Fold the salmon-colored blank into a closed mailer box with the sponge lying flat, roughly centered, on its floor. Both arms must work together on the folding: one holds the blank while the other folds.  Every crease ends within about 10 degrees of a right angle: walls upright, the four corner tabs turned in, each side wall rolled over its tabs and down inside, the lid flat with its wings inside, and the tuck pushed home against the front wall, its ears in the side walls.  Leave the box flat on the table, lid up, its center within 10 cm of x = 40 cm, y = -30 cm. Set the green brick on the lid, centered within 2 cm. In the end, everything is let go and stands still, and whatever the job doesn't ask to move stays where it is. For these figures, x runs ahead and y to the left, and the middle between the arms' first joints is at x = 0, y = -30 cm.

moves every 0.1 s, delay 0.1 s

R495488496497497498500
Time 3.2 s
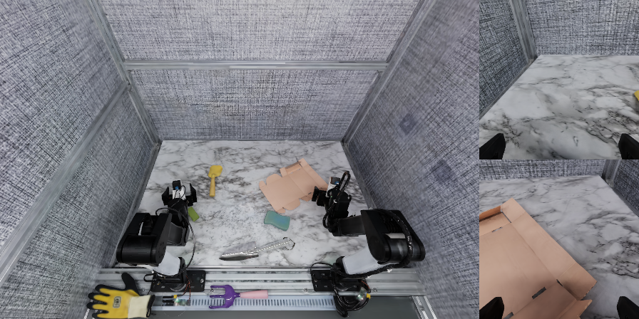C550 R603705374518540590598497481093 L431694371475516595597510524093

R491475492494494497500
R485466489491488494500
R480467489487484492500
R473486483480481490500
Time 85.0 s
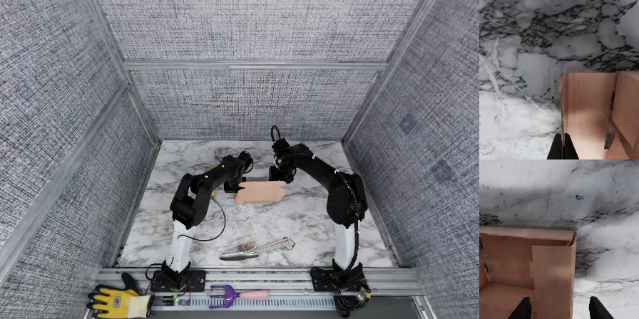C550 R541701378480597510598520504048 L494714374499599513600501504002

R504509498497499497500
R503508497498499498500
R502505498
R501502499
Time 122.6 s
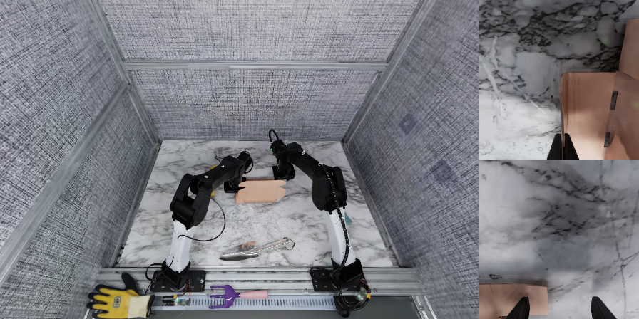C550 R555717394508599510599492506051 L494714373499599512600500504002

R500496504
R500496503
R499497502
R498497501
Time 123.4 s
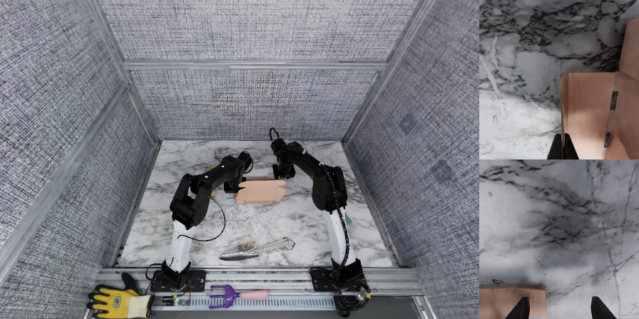C550 R555716395508599512599492506051 L494714373499599512600500504002

R500501498
R500501498
R500494498500495502500
R499486498501490504500
R499484498502483506500
R499488497502478508500
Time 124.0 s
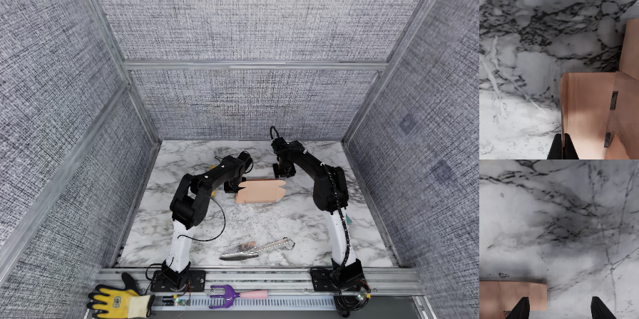C550 R555711396504599515599494513051 L494714373499599512600501504002

R499495497502474509500
R497500498501472510500
R495501499502471511500
R493499499503471512500
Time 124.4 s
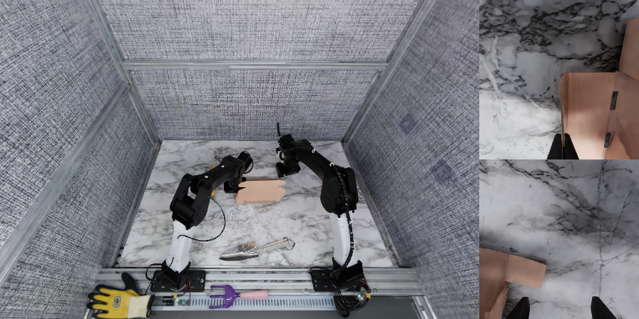C550 R556708395494598517594500535051 L494714373499599512600501504002

R492498496503471512500
R492497494504470512500
R492500492504470513500
R492502490503470513500
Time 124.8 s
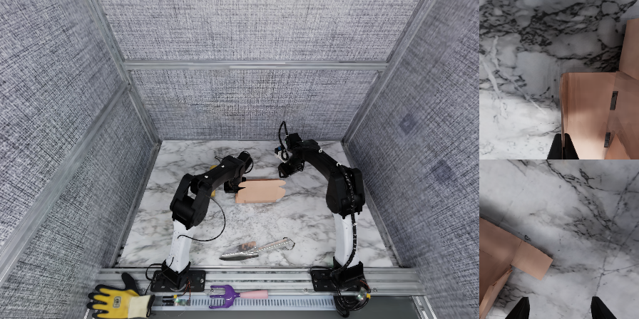C550 R556706394480597517581507558051 L494714373499599512600501504002

R492504490503470513500
R492505489503470513500
R491506487503470513500
R492505486503470514500
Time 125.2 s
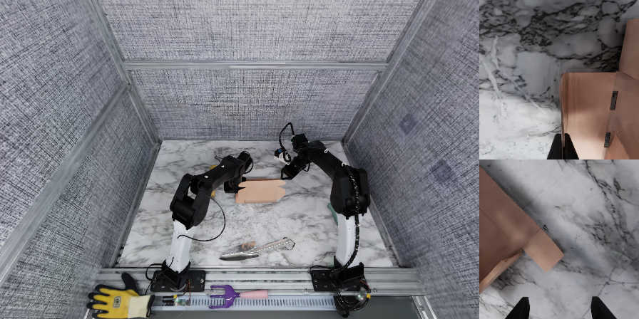C550 R557706392467594512562511578051 L494714373499599512600501504002

R492505485504470514508
R492505483503470514508
R492507481502470514510
R491507480501470514506
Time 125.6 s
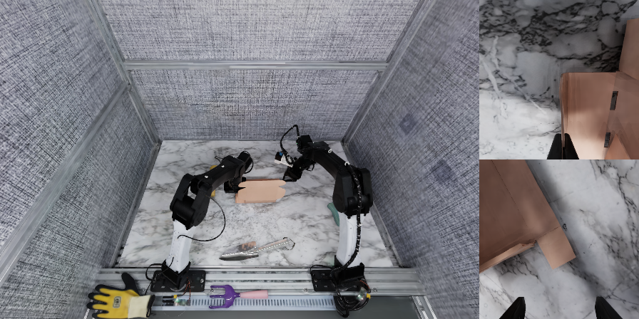C550 R556705390456589508538510592060 L494714373499599512600501504002

R492510480500470514509
R491513481499470514506
R491517483498470514508
R491522481496470514505
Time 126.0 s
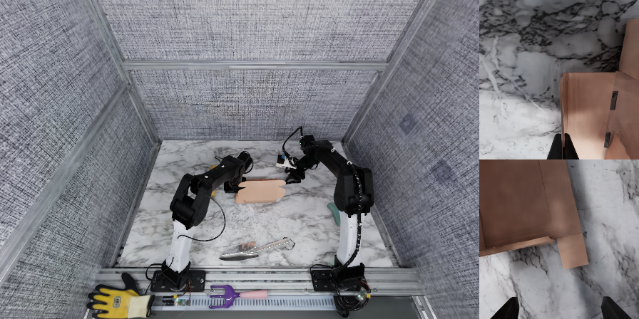C550 R556704388447585500509506599070 L494714373499599512600501504002

R491523480495471514508
R491522479495471514506
R491521479495471514509
R491521479495472514506
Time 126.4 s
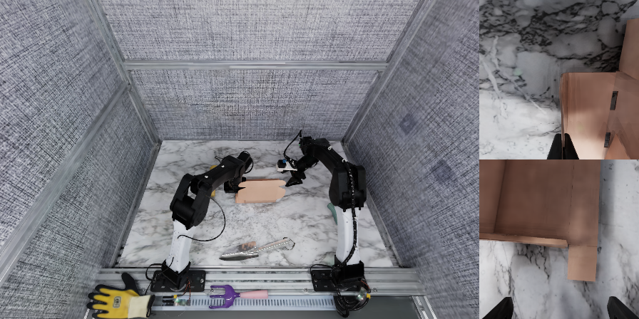C550 R554707387443581487480501598080 L494714373499599512600501504002

R492521479494477512510
R493521477492483510507
R493520478491487509500
R492520480491489508500
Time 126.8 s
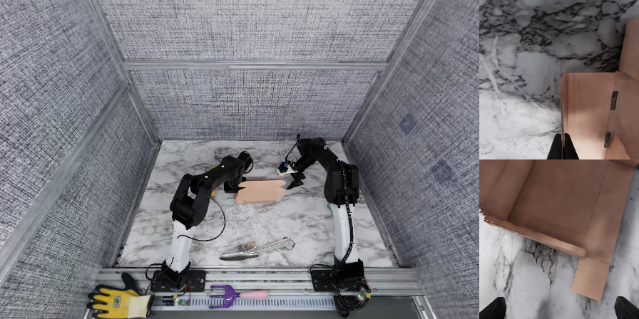C550 R554709385442578478460496592089 L494714373499599512600501504002

R492519483490492507500
R494518483489496506500
R495516485489498505500
R495514485488500505500
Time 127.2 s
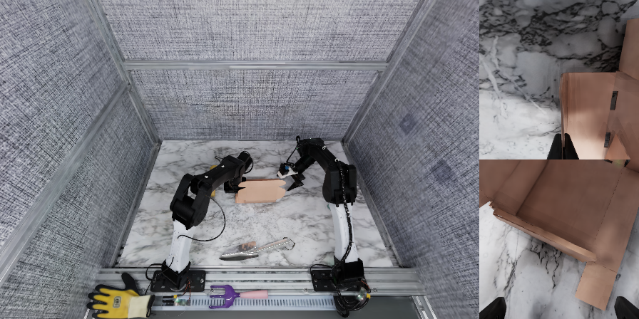C550 R553710385442577475454494588089 L494714373499599512600501504002

R495515485488501504500
R495515486488501504500
R496514488490501503500
R497509491492501502500
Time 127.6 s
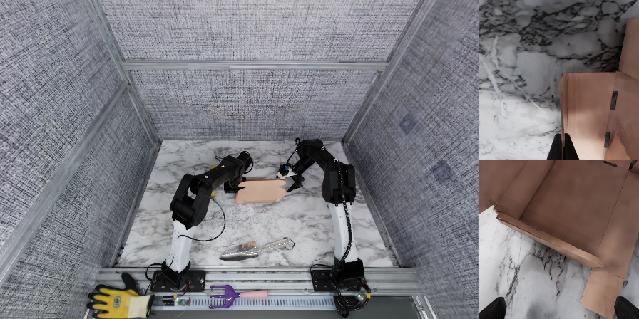C550 R552713383439574470454498589089 L494714373499599512600501504002

R499503494495501501500
R500500496
R500500498
hold
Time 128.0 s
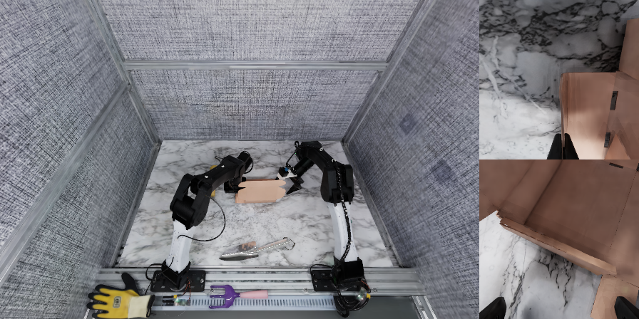C550 R552714381438572468455501589089 L494714373499599512600501504002

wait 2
R497503499
R494505497
R493505498
R491503500
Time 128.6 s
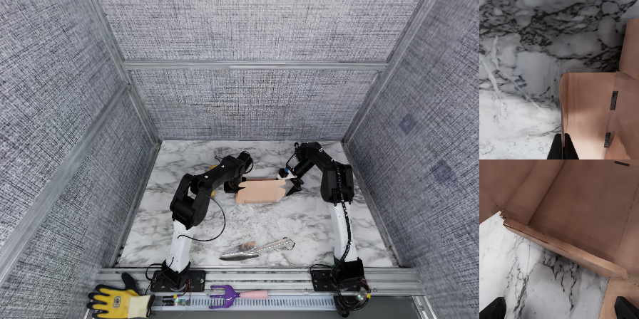C550 R552716379439571465455505589089 L494714373499599512600501504002

R490501503504501500500
R490500504504501500500
R491498504505501500500
R492498504505500499500
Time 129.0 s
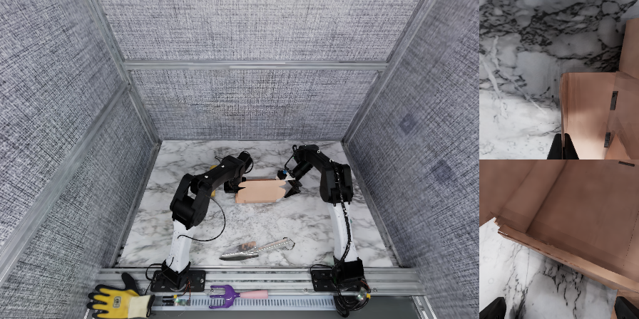C550 R550717378437569465456505590089 L494714373499599512600501504002

R492498504506499498500
R493498504505499497500
R495498503505499497500
R497498504505499497500
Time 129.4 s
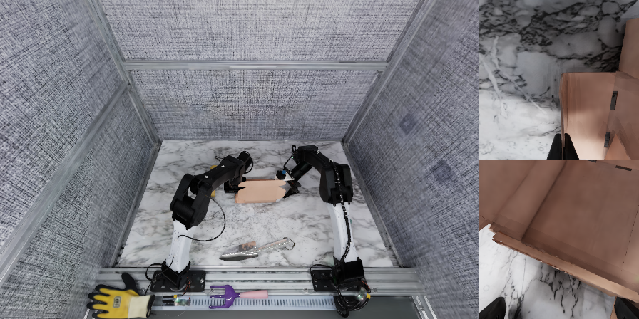C550 R548717378436569466456504590089 L494714373499599512600501504002

R498497504505499497500
R498497504505499497500
R498497504505499497500
R498497504504499497500
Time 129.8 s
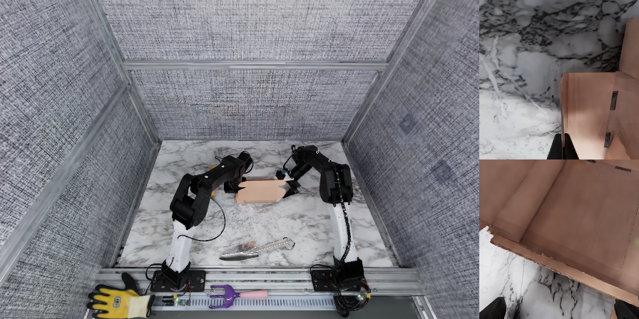C550 R548717378436569467456503590089 L494714373499599512600501504002

R500498503504499498500
R502497503503500498500
R503497503
R502497502
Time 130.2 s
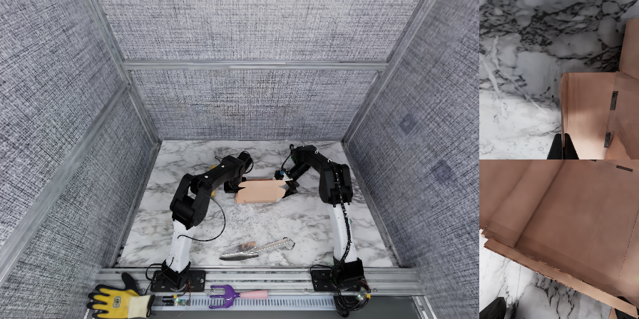C550 R547718379438572468455502589089 L494714373499599512600501504002

R502497501
R501497501
R501497500
R500497500
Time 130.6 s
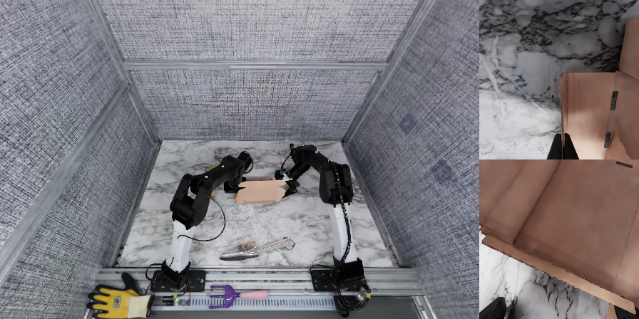C550 R547717379439573469455501589089 L494714373499599512600501504002

R500497500
R499497499
R499498499
R499498499
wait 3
R500499498
R502499497
R502499495
R501499494
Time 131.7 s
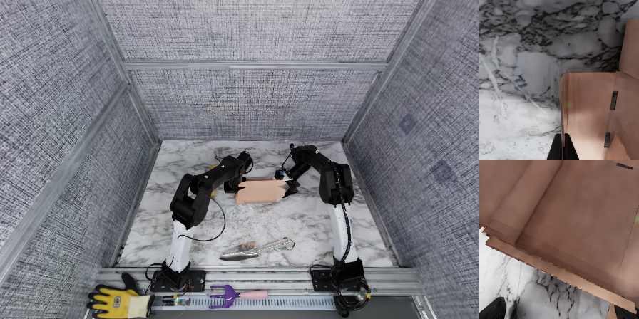C550 R548717378439573468455502589089 L494714373499599512600501504002

R500499496
R500499498
R499500498
hold
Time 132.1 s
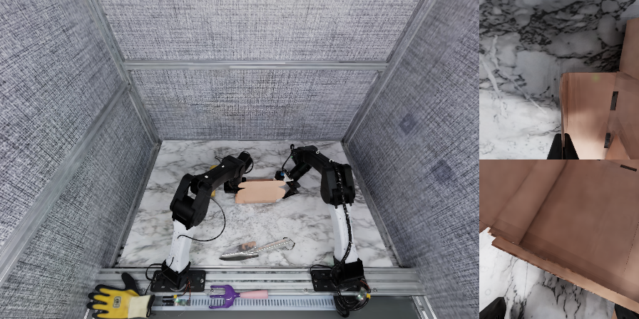C550 R548717377439573468455501589089 L494714373499599512600501503002

R497500498
R495499498
R493499497
R492499497
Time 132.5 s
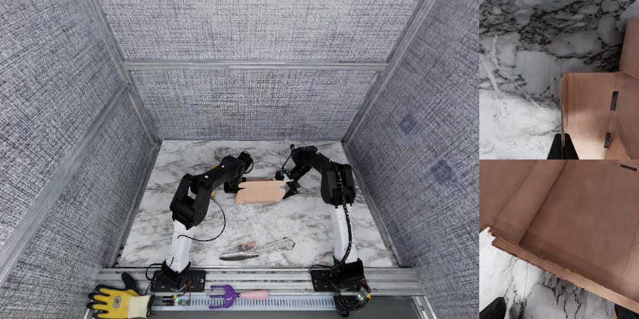C550 R548717377439573469455501589089 L494714373499599512600501503002

R490498496
R488497496
R487496496
R487496496
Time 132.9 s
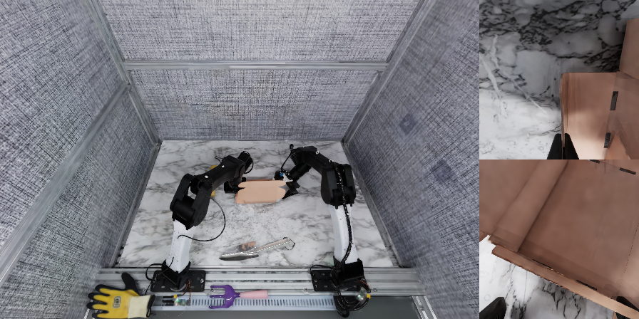C550 R546716377439573469455501590089 L494714373499599512600501504002

R488496497
R489495498
R492496499
R494497499
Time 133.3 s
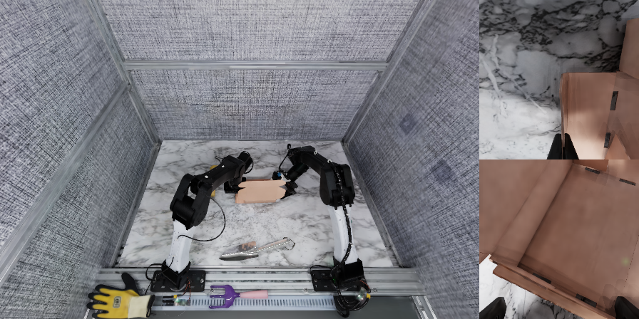C550 R544715376439573468455501589089 L494714373499599512600501504002

R495498500
R496498500
R496499500
R496499500
R496499500
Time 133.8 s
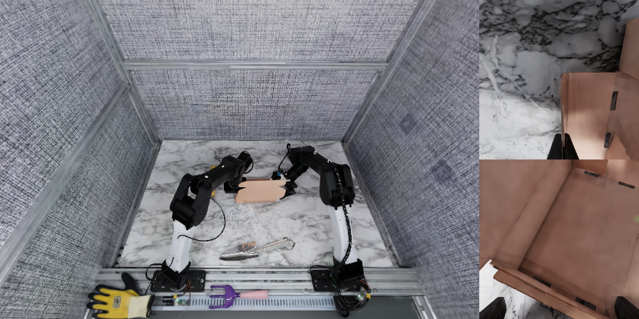C550 R543715376439573469456501590089 L494714373499599512600501504002

R497500500
hold
hold
hold
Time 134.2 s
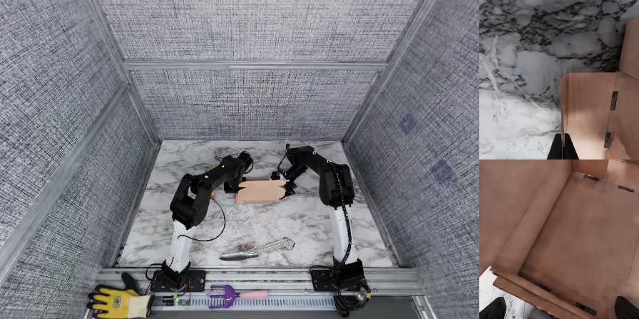C550 R542715375438572468456502590089 L494714373499599512600501504002

hold
hold
hold
hold
R503491509499503499500
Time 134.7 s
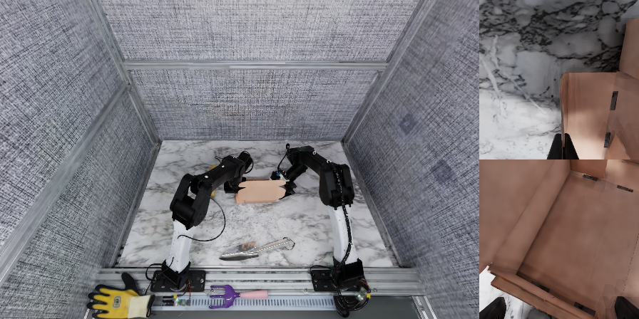C550 R542715376438572469456501590089 L494714373499599512600501504002

R505481517498507498500
R505480518496515495500
R504488512493520492500
R506497505490524490500
